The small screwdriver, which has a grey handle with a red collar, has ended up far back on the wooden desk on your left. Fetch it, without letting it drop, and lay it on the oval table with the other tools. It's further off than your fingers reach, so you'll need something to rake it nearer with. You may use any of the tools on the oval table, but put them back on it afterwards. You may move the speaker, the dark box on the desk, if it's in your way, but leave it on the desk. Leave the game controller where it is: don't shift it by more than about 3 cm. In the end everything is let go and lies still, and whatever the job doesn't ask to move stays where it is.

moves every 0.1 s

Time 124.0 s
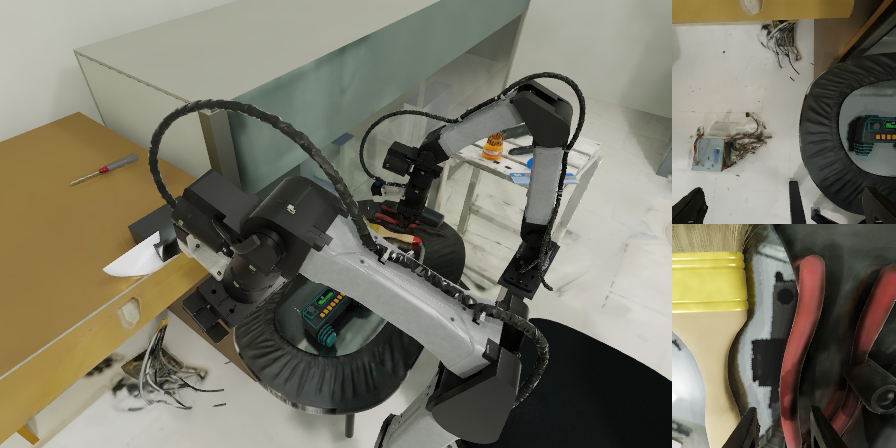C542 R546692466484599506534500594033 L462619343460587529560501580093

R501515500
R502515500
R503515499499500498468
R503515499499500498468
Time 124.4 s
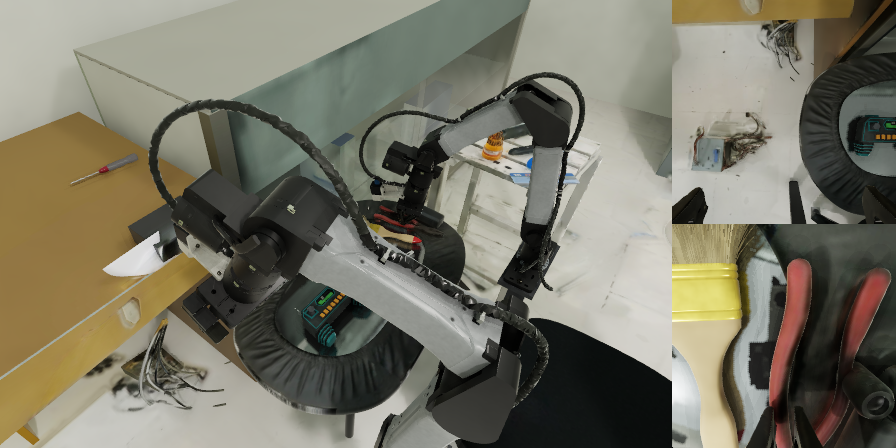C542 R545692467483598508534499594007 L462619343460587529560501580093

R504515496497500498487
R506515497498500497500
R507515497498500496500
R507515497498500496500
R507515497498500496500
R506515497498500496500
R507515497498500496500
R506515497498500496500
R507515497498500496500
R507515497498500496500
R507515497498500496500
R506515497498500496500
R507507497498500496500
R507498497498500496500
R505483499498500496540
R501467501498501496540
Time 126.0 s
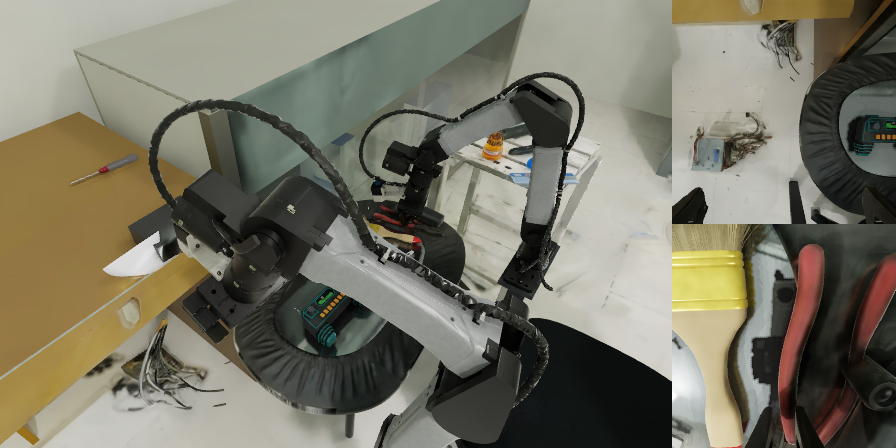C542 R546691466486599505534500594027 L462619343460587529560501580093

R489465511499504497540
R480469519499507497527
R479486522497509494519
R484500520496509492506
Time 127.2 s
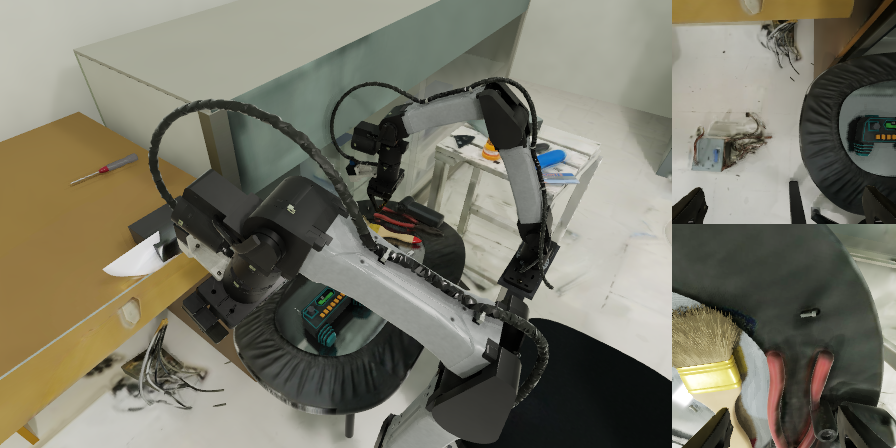C542 R532684476495600502546501589065 L462619343460587529560501580093

R496499510500503498500
R494499511500504499500
R497499509500503499500
R500499507
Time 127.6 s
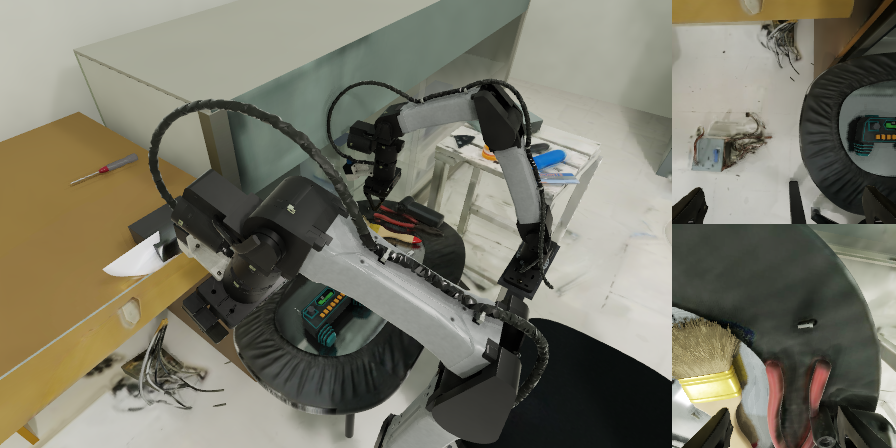C542 R530684478496600501548501588065 L462619343460587529560501580093

R501499506
R500499506
R500499507
R500499507
R500498507
R499498507
R499498506
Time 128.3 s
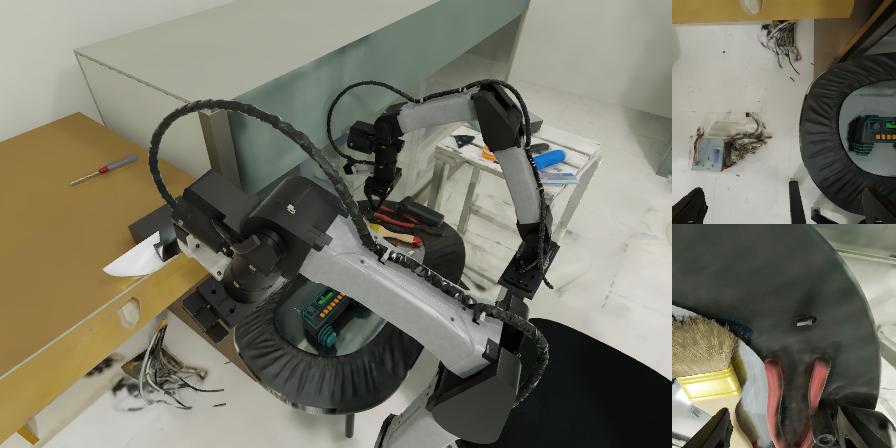C542 R530684478497600501548501588065 L462619343460587529560501580093

R499499506
R500499506
R500499506
R500499506
R500499506
R500499506
R500499506
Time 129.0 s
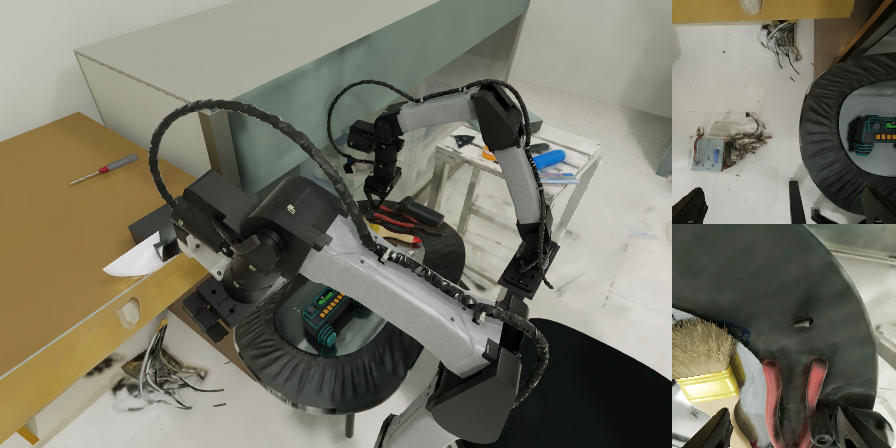C542 R530684479496600501549501587065 L462619343460587529560501580093

R500500504
hold
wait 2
R500506501
R501513502
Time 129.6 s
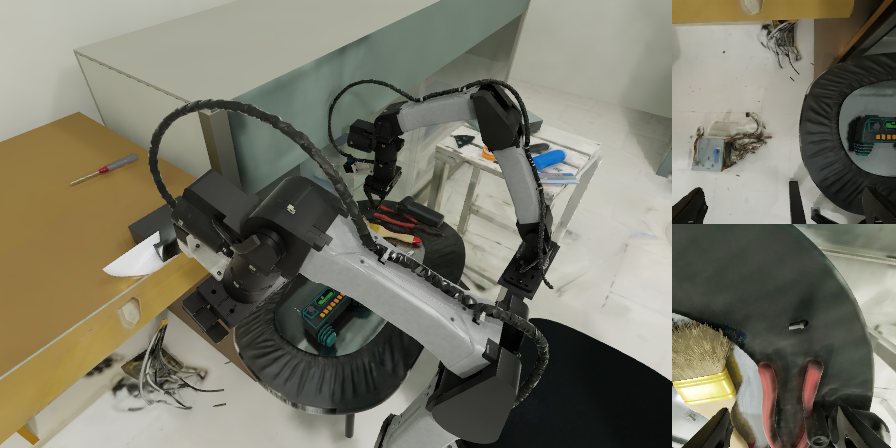C542 R530684479497600501549500587065 L462619343460587529560501580093

R502519503500501500500
R504523503
R504523502
R502520501
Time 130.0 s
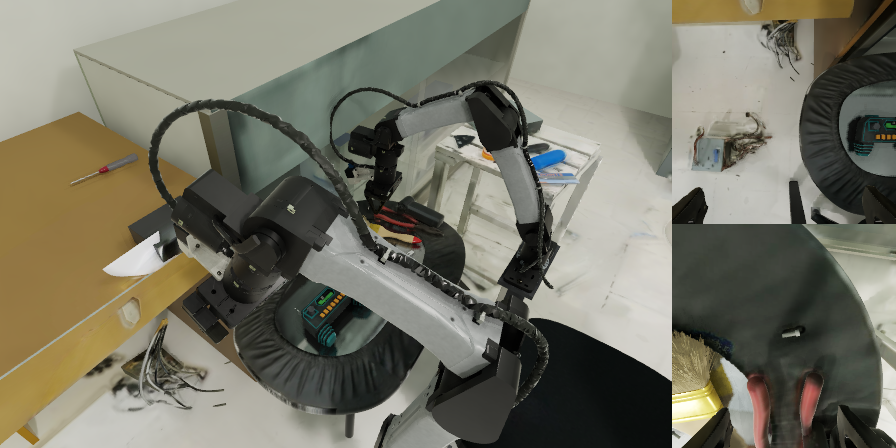C542 R531689480498600501550500586065 L462619343460587529560501580093

R500516500
R500515500
R501514499
R502512499
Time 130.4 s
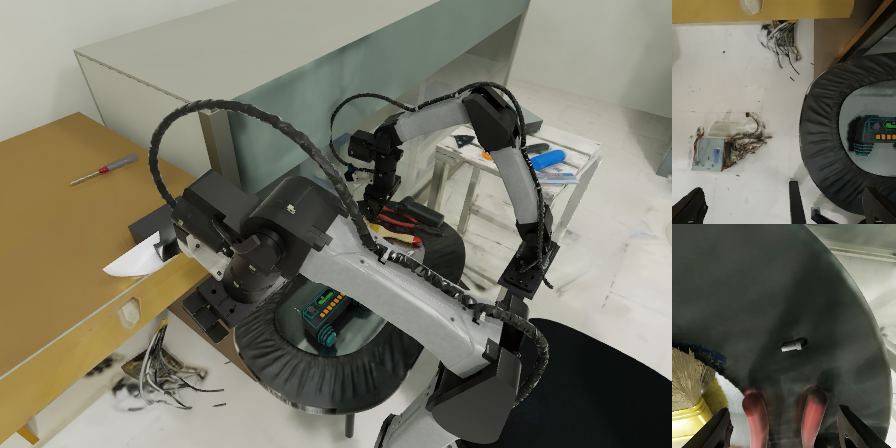C542 R531692480497600501550500586065 L462619343460587529560501580093

R502512499
R502513499
R503512498
R504510498
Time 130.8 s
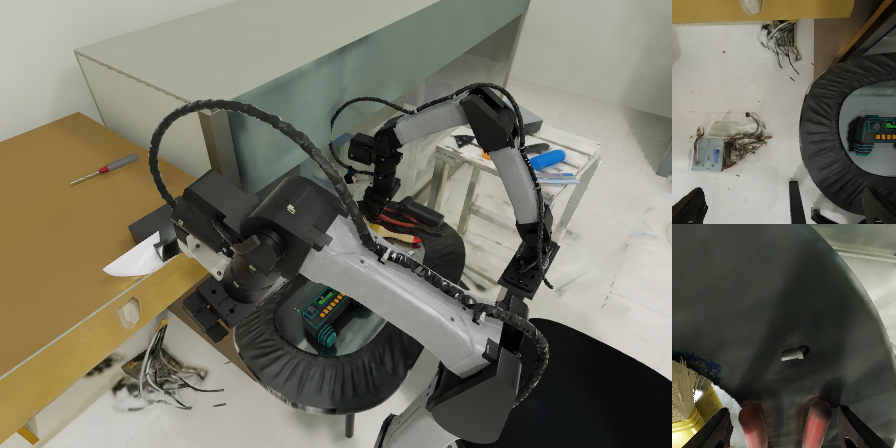C542 R531695480497600502550500586065 L462619343460587529560501580093

R503507498
R502505498
R503505498
R503505498500500499460
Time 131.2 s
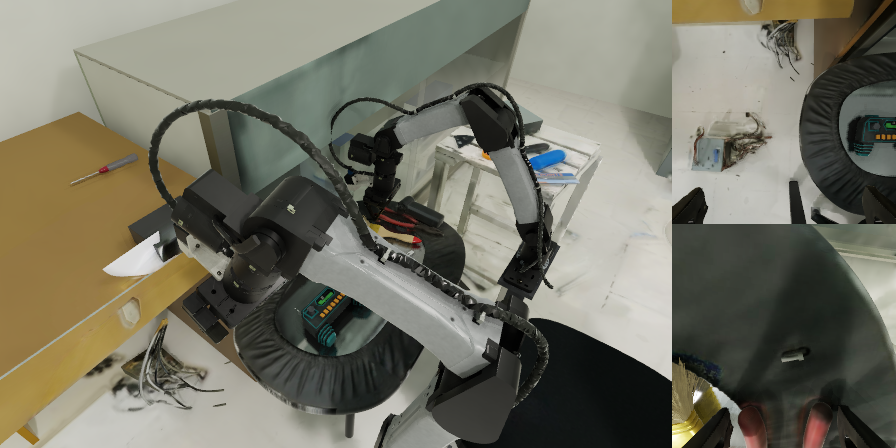C542 R531695480496600502550500586059 L462619343460587529560501580093

R503505498500500499460
R503505498500500499460
R503505497500500499460
R503505497500500499460
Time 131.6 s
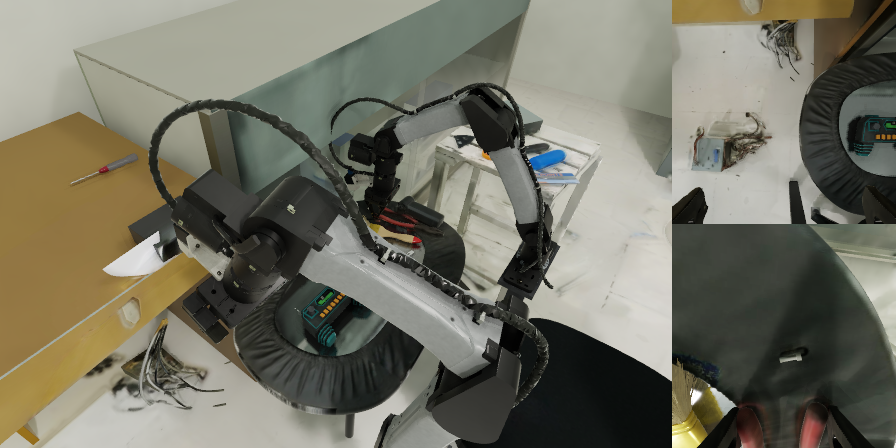C542 R531695481497600502550500586053 L462619343460587529560501580093

R503505498
R503505498
R503505498
R503505497
R503505498
R503505498
R503505498
R503505498
R503505498
R503505498
R501502498
R499500497499501499490
R498499495499503500490
R496499492499504500490
R494498491500505500490
R494498489500504500490
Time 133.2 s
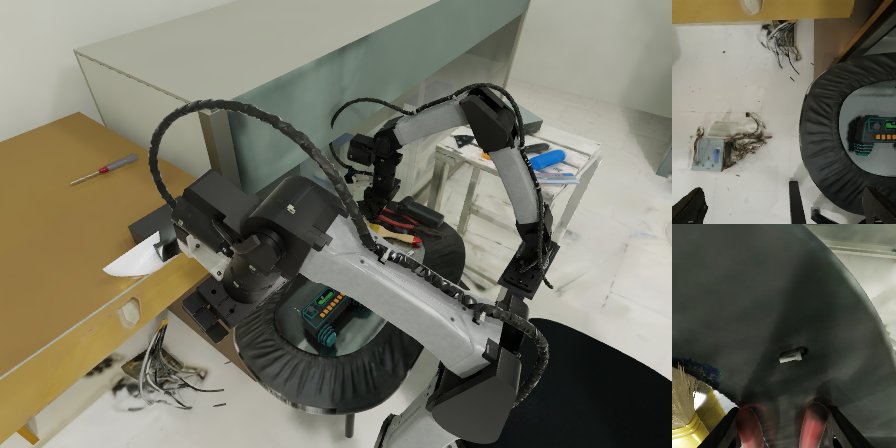C542 R530695480497600503554499584053 L462619343460587529560501580093

R494495489499503500490
R494492490
R495485493
R496479495
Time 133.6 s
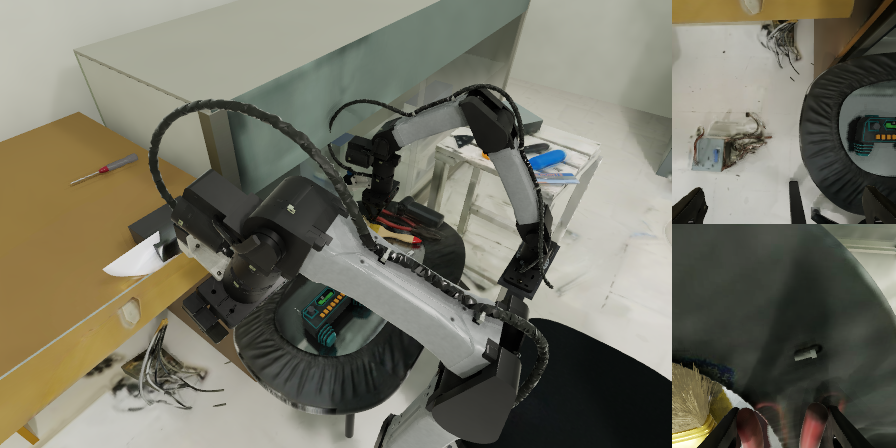C542 R529694478497600503556499583053 L462619343460587529560501580093

R497467491499498500490
R497458487499496501490
R501449475500489501490
R505440465500482502490
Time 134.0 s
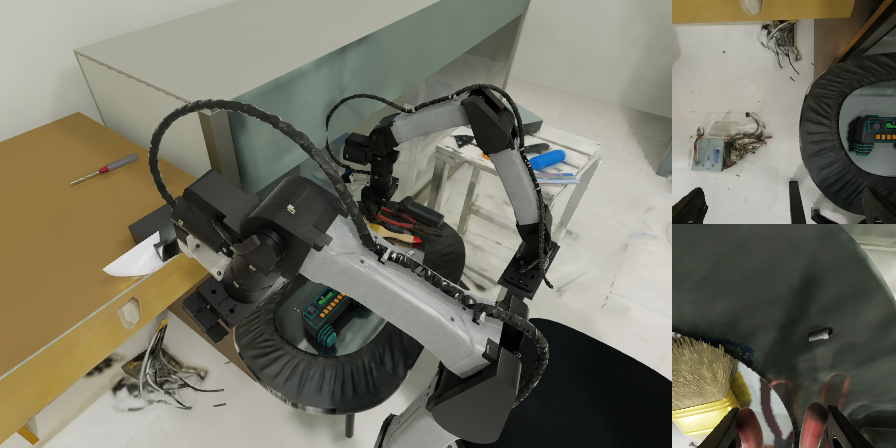C542 R529689475500600501552499585053 L462619343460587529560501580093

R508439458500476503490
R510444456500472504490
R514461456500471503490
R517477455499470500490
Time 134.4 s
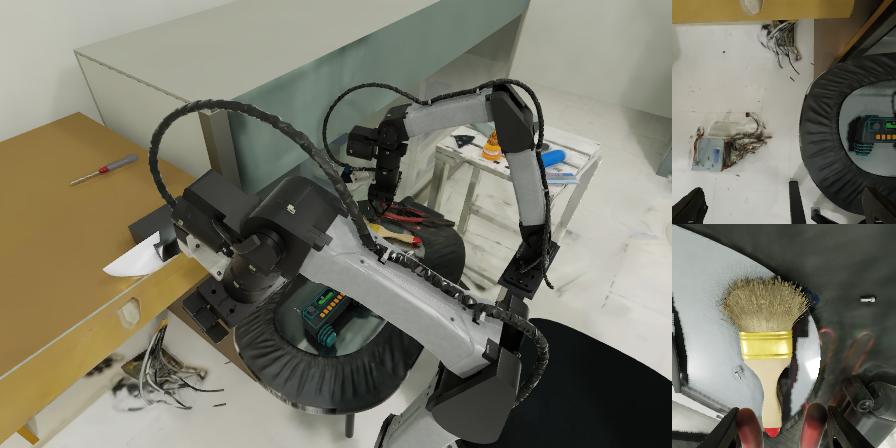C542 R531678462497600502529499596053 L462619343460587529560501580093

R516485455499470500490
R512485456499470502490
R510483458499470504490
R507481459499470505490
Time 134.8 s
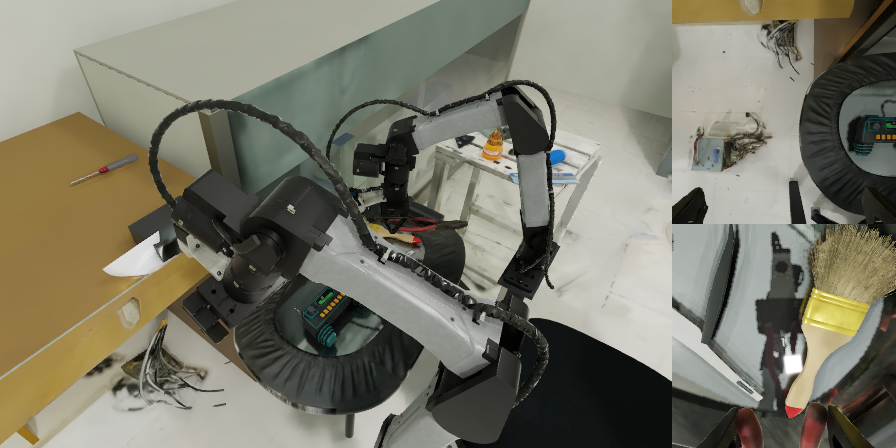C542 R535680449501600501501499600053 L462619343460587529560501580093

R506481458499470506490
R507483457498470505490
R508484457498470505490
R508485458498470504490
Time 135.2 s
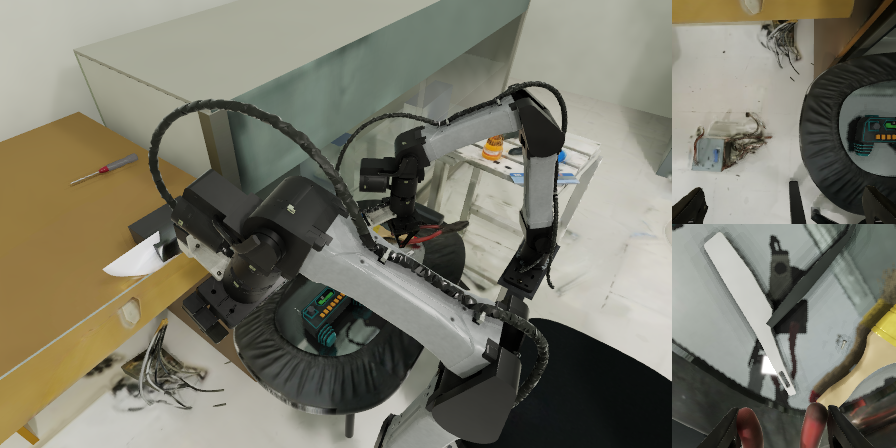C542 R538680436500600500472500596053 L462619343460587529560501580093

R508485458498470505490
R508485458497470504490
R508485458497470504490
R508485458497470504490
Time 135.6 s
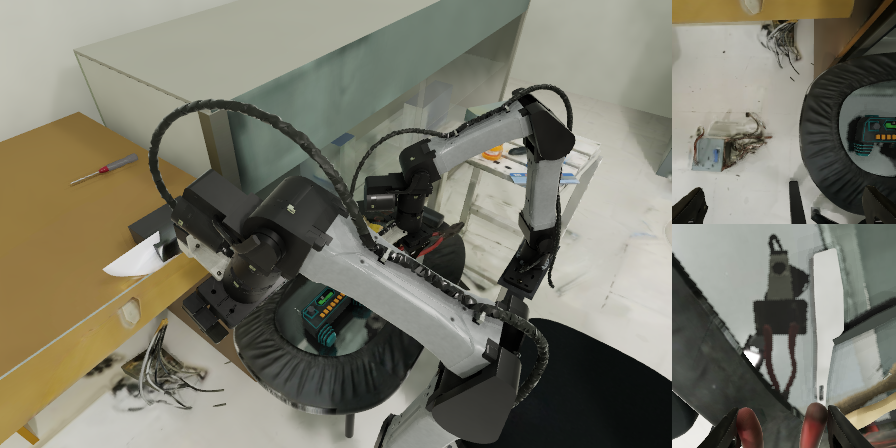C542 R540680423501600499445501584053 L462619343460587529560501580093

R510486458497470504490
R510487457497470504490
R510493458497471504490
R510500459497471504490
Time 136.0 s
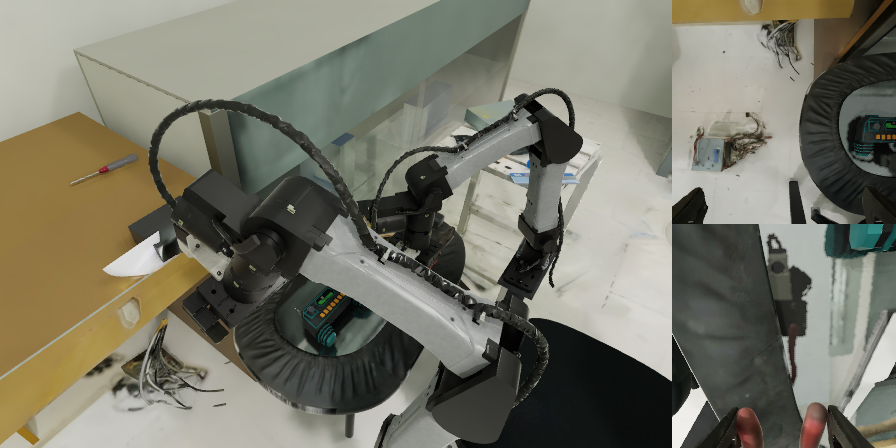C542 R543682410501600499423501564053 L462619343460587529560501580093

R510508466497476503490
R507512474497482503490
R504513481497486503490
R501509487498490502490
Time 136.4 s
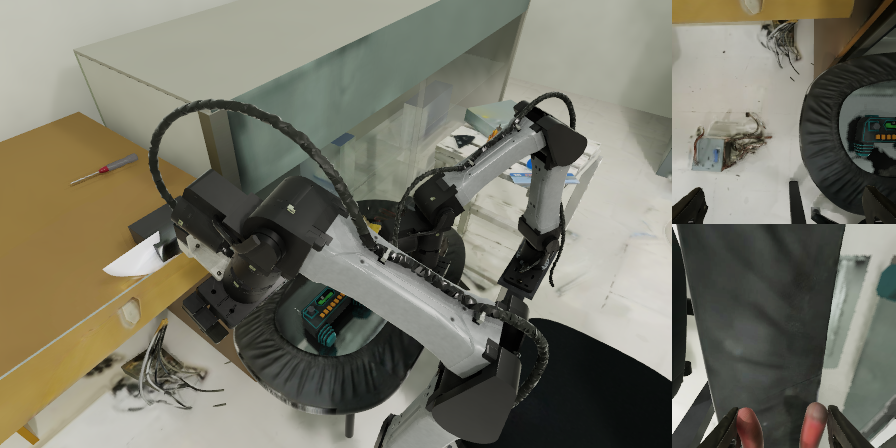C542 R546687403500600498413501550053 L462619343460587529560501580093

R500508489498492502490
R500507491498494502490
R501507492498495501490
R501506493498495500490
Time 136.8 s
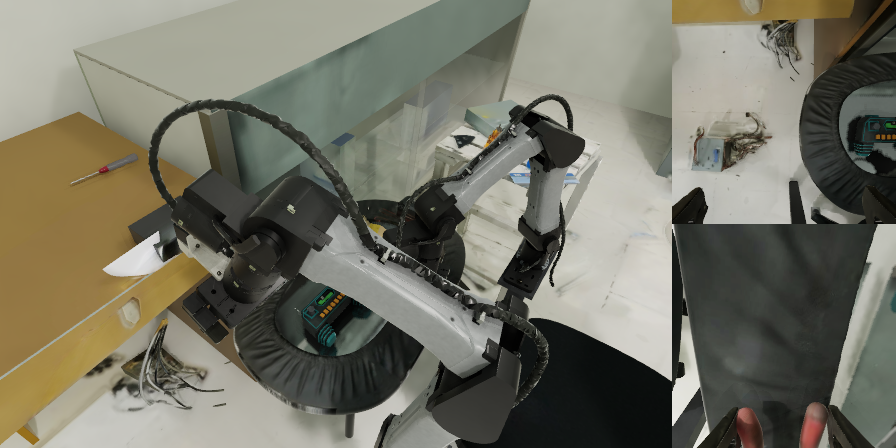C542 R546692401499600498411500546053 L462619343460587529560501580093

R501503493498496500490
R501502494498496501490
R502502494498497501490
R502503494498497500490
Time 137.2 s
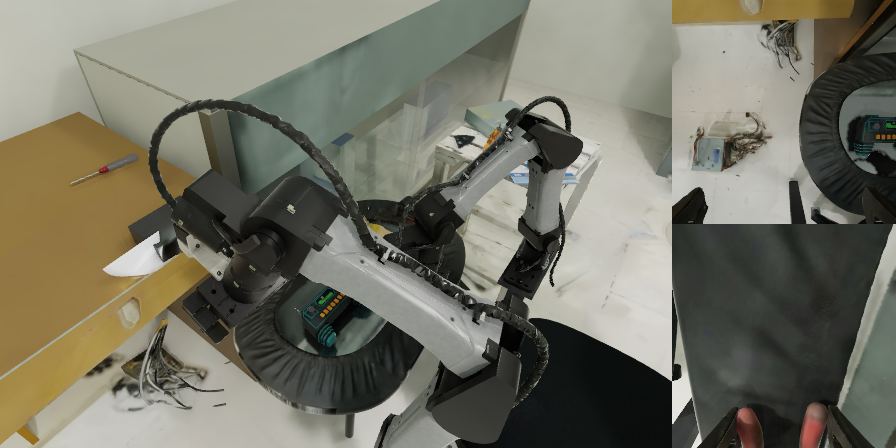C542 R546694401498600497411500545053 L462619343460587529560501580093

R502503495498497500490
R502500495498497500490
R502499495498497500490
R503499495499497499490
R503499495499497499490
R503499496499497499490
R503499496499497499490
R503499496499497499490
R503499496499497499490
R503499496499497499490
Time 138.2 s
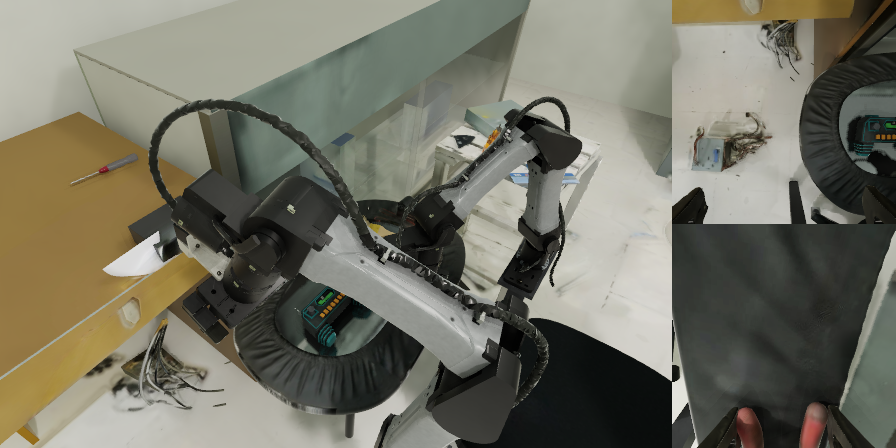C542 R546695401498600497411499545053 L462619343460587529560501580093

R503499496499497499520
R503499496499498499520
R503499497499499499518
R502499499
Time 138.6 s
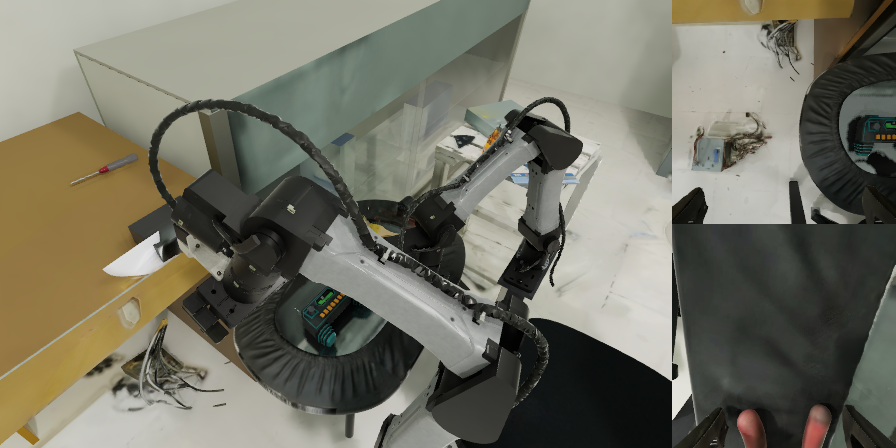C542 R546695400498600497410499543072 L462619343460587529560501580093

R502499499
R502499499
R502499499
R502490499
R502481499
R500466501498502500500 L505504503501502500485
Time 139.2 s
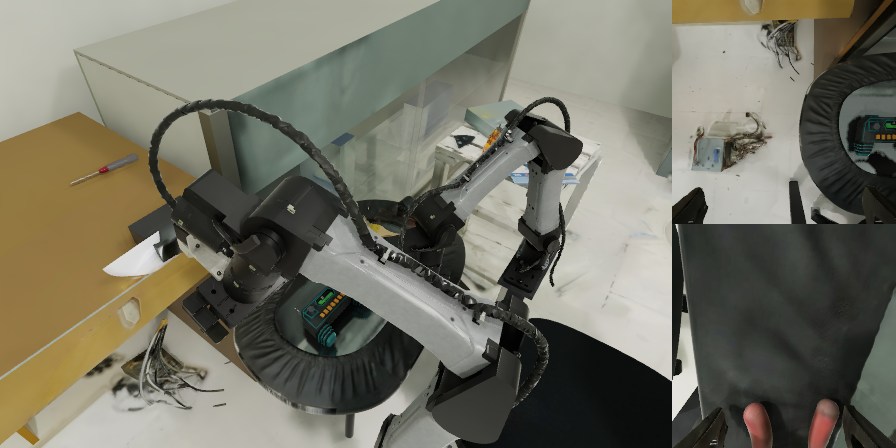C542 R547694400501600498410502543072 L462619343460587529560501580090

R497452501498503502500 L510507507502505500485
R496449501497503503500 L512508508502506501492
R501448510497508504500 L519510514505509502500
R508452519497513504500 L524512519507513503500
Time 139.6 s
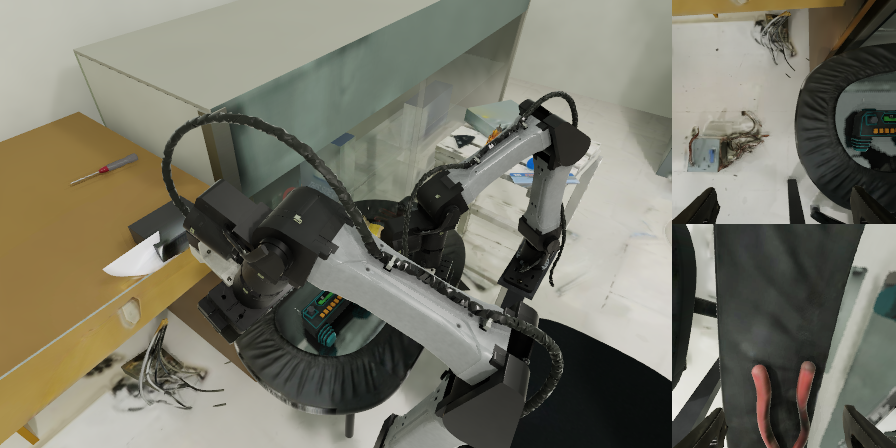C542 R546682401498600497410500544072 L466624344462587531563500577079

R511455524497516503500 L527514521507514503500
R510460525497518504500 L528514524508516503500
R510467525497518504500 L528516527509517503500
R510471526497519504500 L530518528509518503500
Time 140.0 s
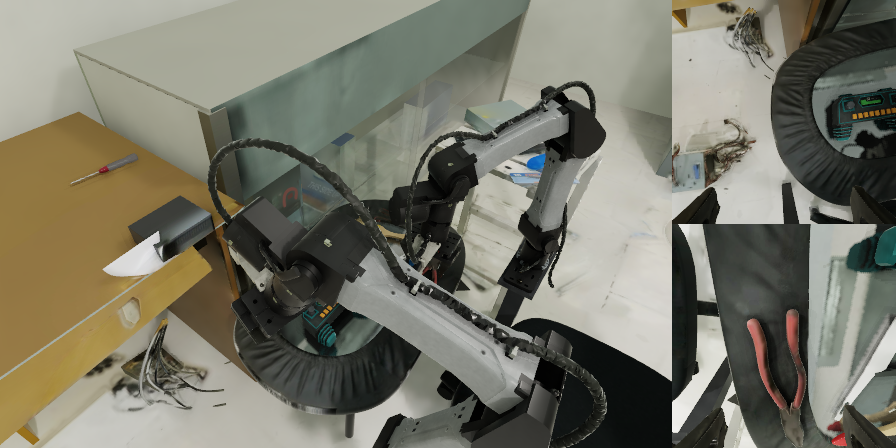C542 R549672409495600496418498558072 L475631350467585541574497567079

R508479518498515503500 L520510521508513503500
R510481518498515503500 L520509522508513504500
R510481521498516503500 L522511523509514504500
R511477526497518504500 L531518527509518503500
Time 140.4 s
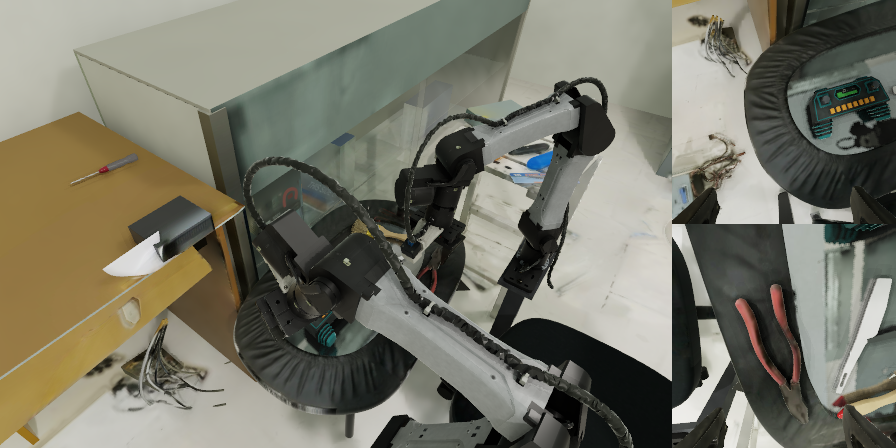C542 R551667415492600496427497569072 L483637356472582549583495556079

R508479520498515504500 L521510520508513502500
R509480518498515504500 L520508521509512502500
R510480520498516504500 L523511523509513503500
R510477525497518505500 L532518526509517502500
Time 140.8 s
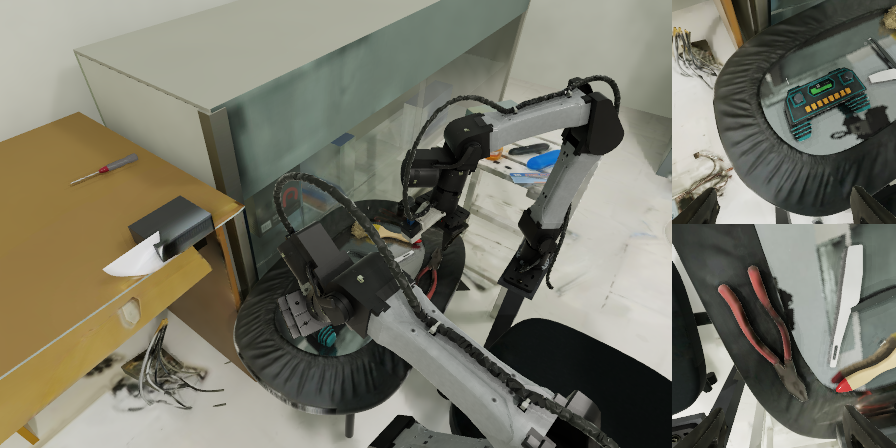C542 R553663421489599497438496578072 L491643361479580557590494543079

R508480520498514505500 L522510520508512501500
R509480518498514504500 L520508521509511501500
R509480519497515504500 L523510524510512502500
R509476523497518505500 L532517526510516501500
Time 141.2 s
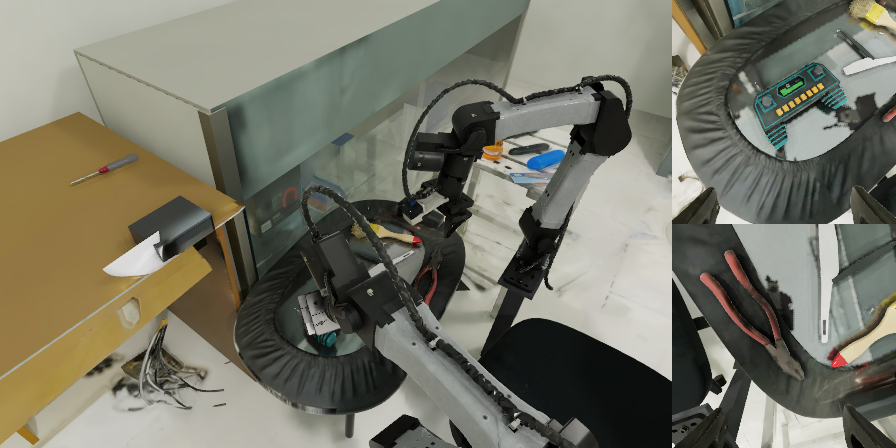C542 R556659428488599497450496586072 L499650366486577563595493529079

R505477518498514506500 L522509520509511501500
R505475517498514507500 L520507521510511501500
R505473519498515507500 L523508524511512501500
R506470524498518508500 L532515526511516501500
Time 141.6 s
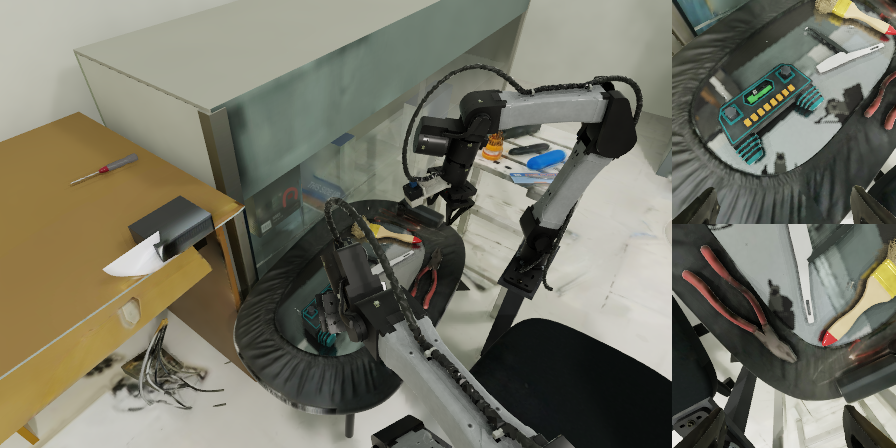C542 R559655435486599498463497593072 L507656372494573568598493516079

R503474518498514508500 L523508521509511501500
R505475517498514508500 L522506522510511501500
R506475518498515507500 L524506525511512501500
R507471523498517508500 L531515526510515500500
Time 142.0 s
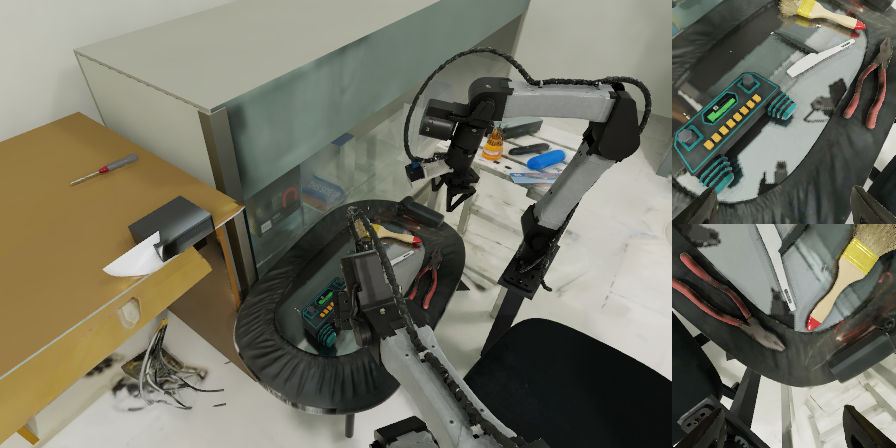C542 R561650441484599499476497597072 L515662377503569572600493502079

R504474517499513508500 L522510520508511500500
R505475517499513507500 L522507522510511500500
R507475518499515507500 L526506525512513501500
R508471523499518508500 L534514527511517500500
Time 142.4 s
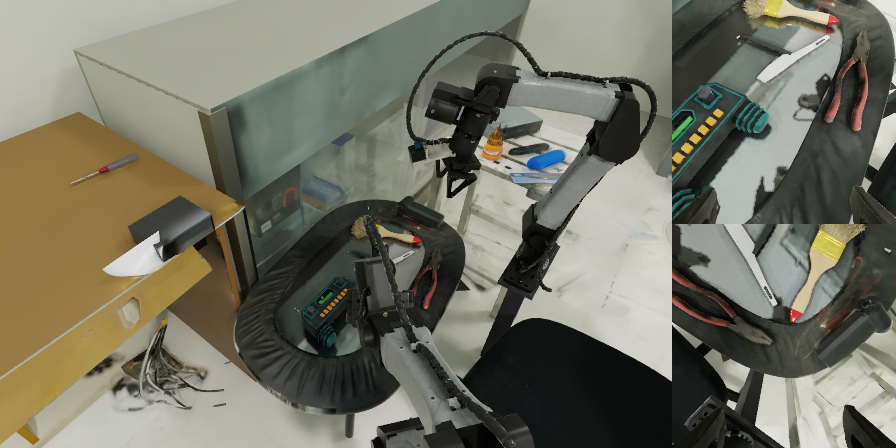C542 R563646448481598501490497599072 L523668382512567574599493490079

R505476517499514507500 L525508520509512500500
R506476516499513507500 L524504522511512500500
R507475518499514507500 L527503525513514501500
R507474521499516508500 L531510525512516501500
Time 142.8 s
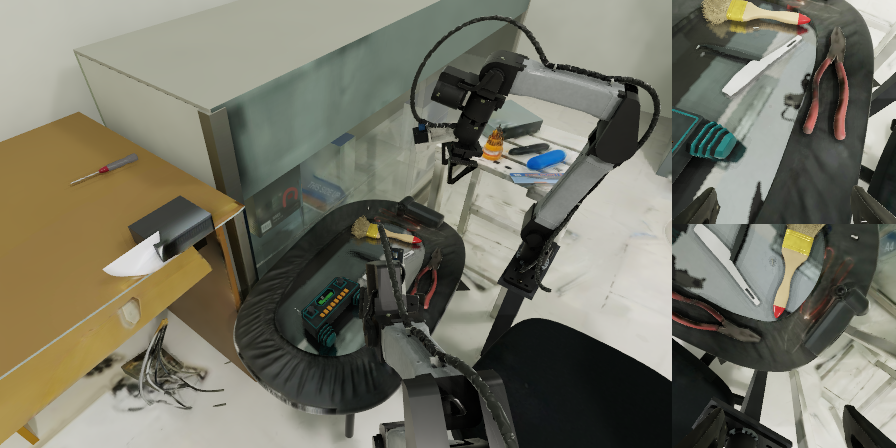C542 R565641454478598503504498600072 L530675388521564574597494478079

R505477517500513507500 L525507519510513501500
R504481512500511506500 L521499518512512501500
R503483510499509505500 L519495518512511500500
R502484511499509505500 L519499515510511500500
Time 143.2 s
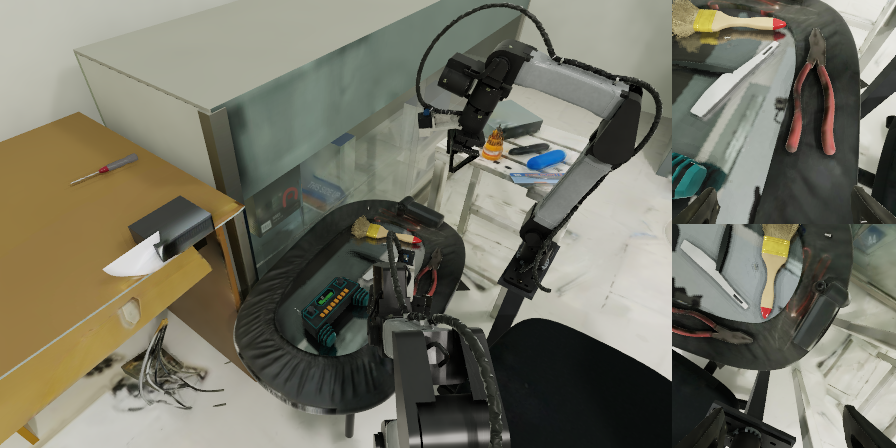C542 R567637459476597505514499599072 L536678392528560575595496468079

R502485511500509505500 L518501511508510500500
R501487509500508505500 L516499509507508500500
R500488507500506505500 L514497507506507500500
R499488507500506505500 L513498506506507500500
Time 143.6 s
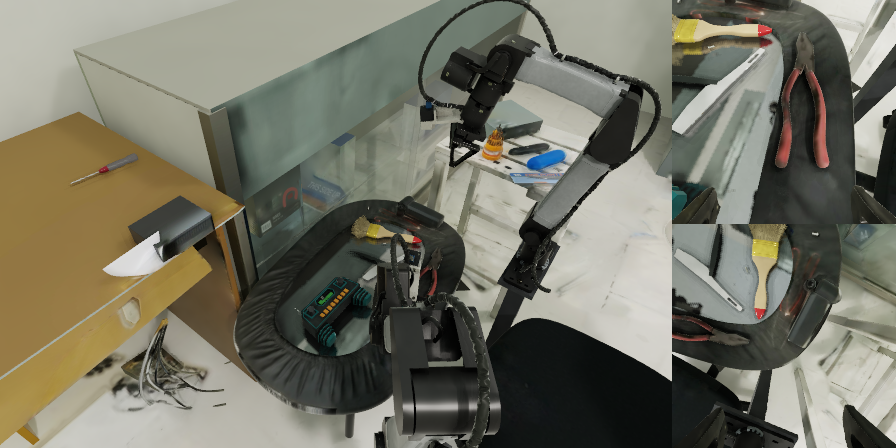C542 R568635461475597506520499598072 L539680395532557576593497463079

R499488506500506505500 L512499505505507500500
R500488507500506504500 L512501505505507500500
R500487507501506504500 L513501504504507500500
R499488506501505504500 L511499503504506500500
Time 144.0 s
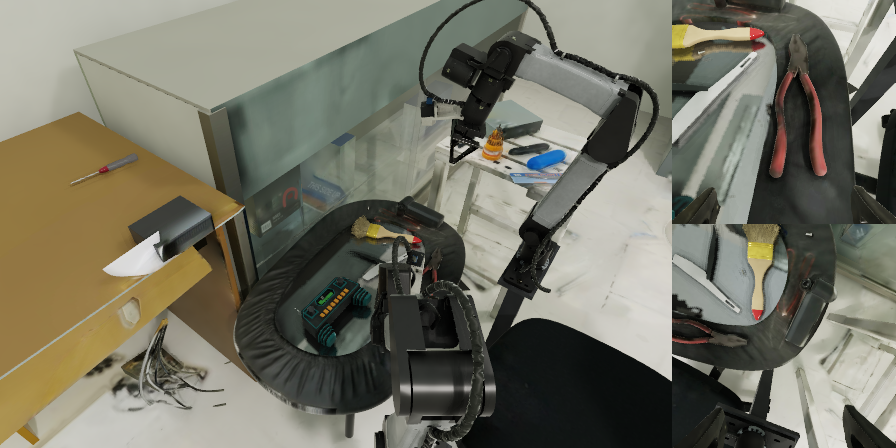C542 R568634462475597506523500597072 L541681396534556575592498460079

R499490504501504504500 L509497502504505500500
R499491503501503504500 L507496501503504499500
R499492503501503504500 L506497501503503499500
R498492503501503504500 L506498500502503499500
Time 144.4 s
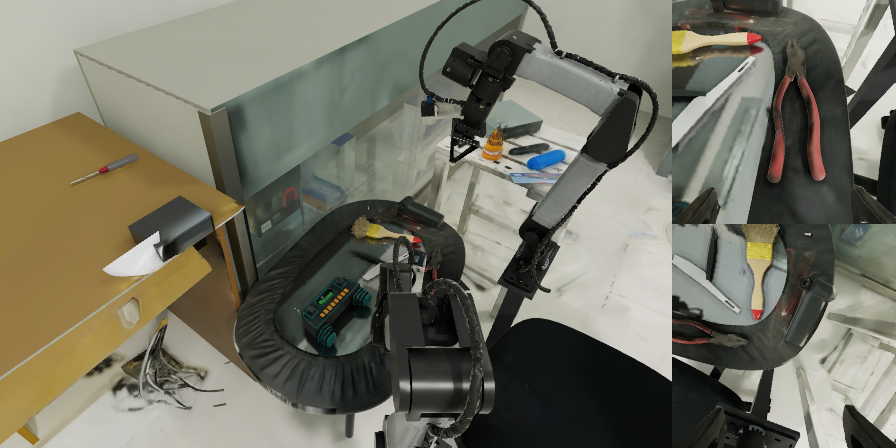C542 R568634462475597506523500597072 L541681397535555576591499459079

R498492503501503504500 L506498500502503500500
R498492503501503504500 L506499499501503500500
R498492503501503504500 L506499499501503500500
R498492503501503504500 L505499499501503500500
R498492502501502504500 L505499499501503500500
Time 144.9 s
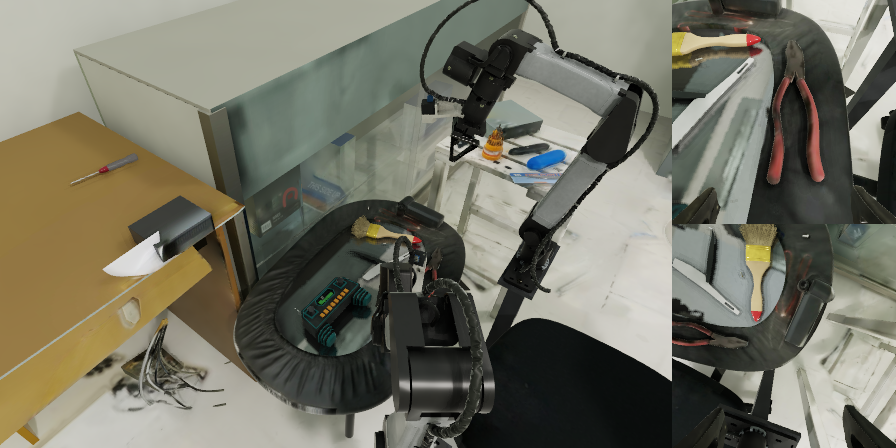C542 R568633463474596506525500597072 L542681397535555576591499459079

R498494502501501503500 L505499499501503500500
R499496501 L505499499501503500500
R499497501 L505499499501503499500
R499497501 L505499499
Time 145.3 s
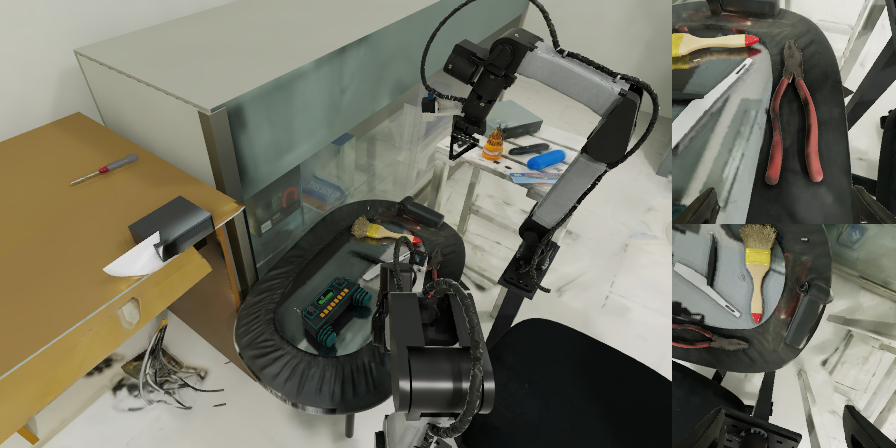C542 R568632463473596506525501597072 L542681397536555576591499458079

R499497501 L504499499
R499497501 L503499500
R499497501 L503500500
R499497501 L502500500
R499497500 L502500500
R499498500 L502499500
R500498500 L502499500
R500498500 L502499500
R500498500 L502499500
R500498500
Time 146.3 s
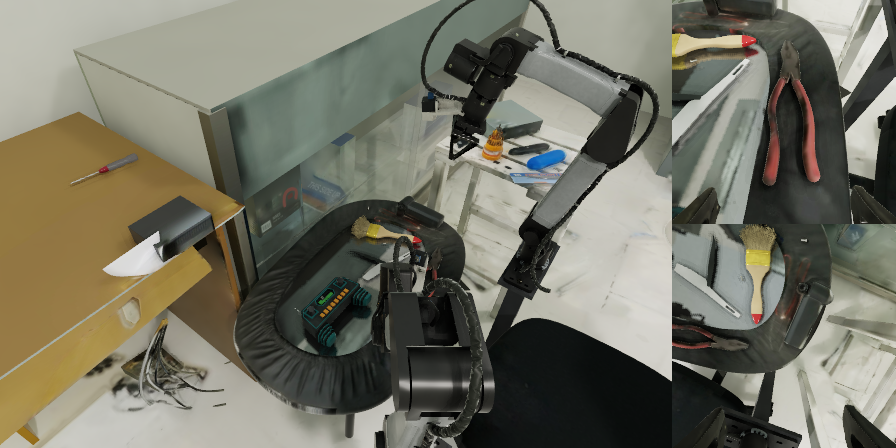C542 R568632463473596506526501597072 L542681397537554575590499457079

R500498500
R500498500
hold
hold
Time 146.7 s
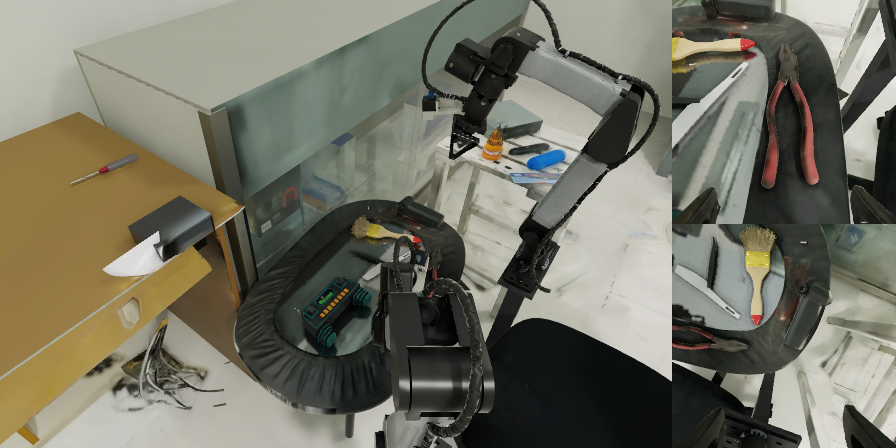C542 R568632463472596507526500597072 L543680397537554576590499456079

hold
L500502499
L500502499
L503507504
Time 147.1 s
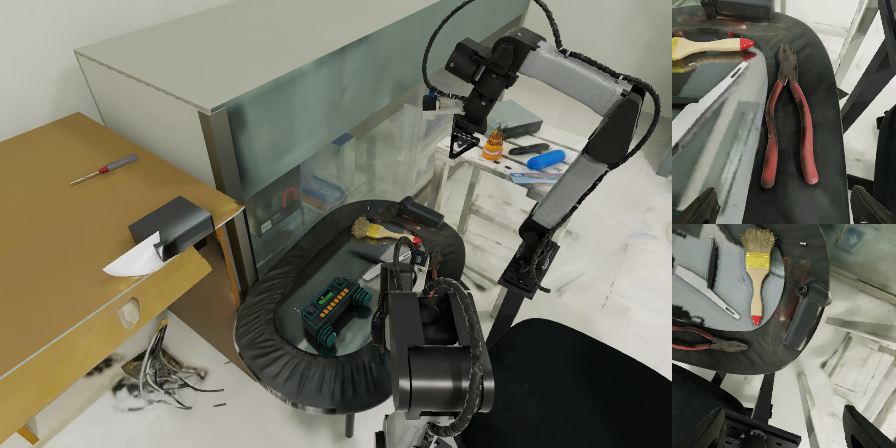C542 R568632463472596507526500597072 L543681397538554576590499456079

L507511509
L509516513
L507513517502498500500
L504506520504496500500
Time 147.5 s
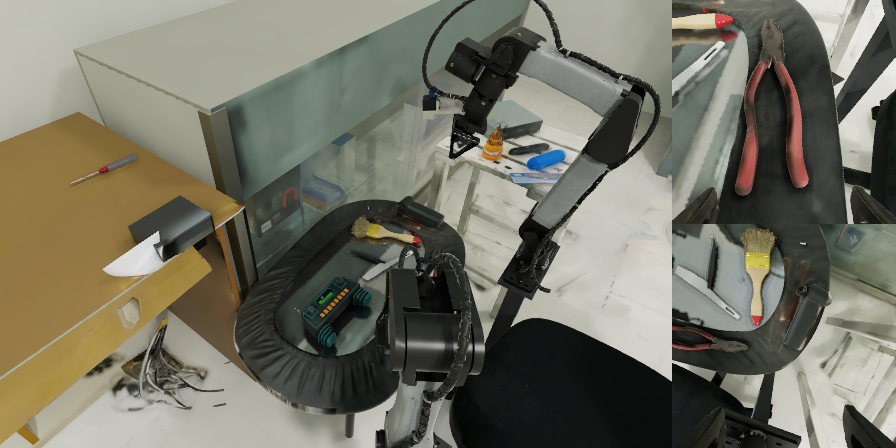C542 R568632463472596507526500597072 L547689397540557572588497453079

L500497520505495500500
L499494519506495500500
L497496517505496500500
L498501515504496500500
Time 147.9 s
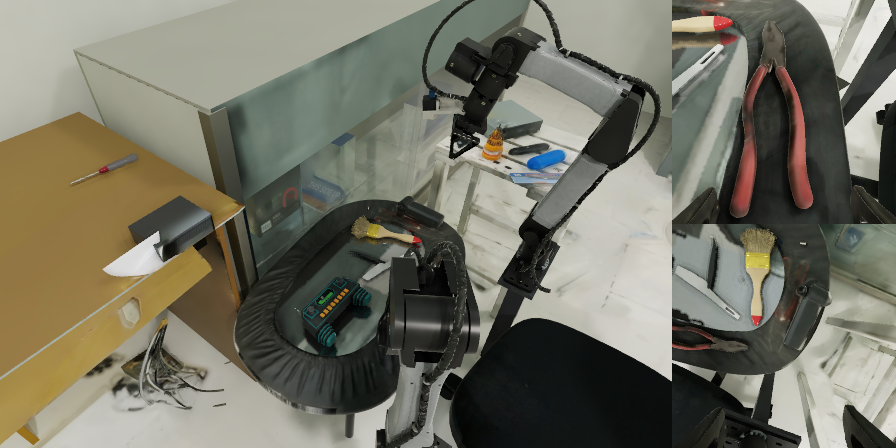C542 R568632463472596507526500597072 L548691400539556573589498454079

L498502514503496500500
L498498513503496500500
L498498513503496500500
L497499513503496500500
